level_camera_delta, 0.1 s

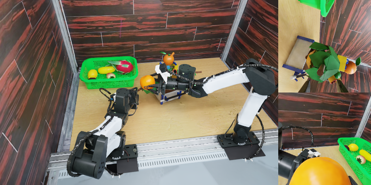R 41 583 694, -99 5 16, 16 -9 98, 65. L -15 677 724, 36 20 91, -13 -96 26, 41. Camera 835, 0 68 73, 100 0 0

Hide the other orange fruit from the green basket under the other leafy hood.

R501507516493531503488 L503504497498502499499
